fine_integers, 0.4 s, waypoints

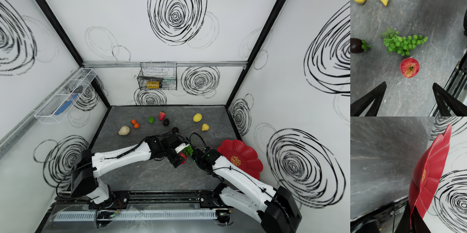R 142 -340 120, 25 -66 -71, 25 -66 71, 4. L 207 -80 134, 21 -42 -88, -86 -50 3, 89. Camera -57 -60 799, 64 -1 -77, -1 -100 0
14199,-34029,11998,23205,4280,1690,430,20654,-8006,13356,24457,-13941,5825,8909

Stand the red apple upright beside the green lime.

14192,-34035,12003,23208,4277,1697,0,21917,-10394,3476,24497,-14006,5922,8952
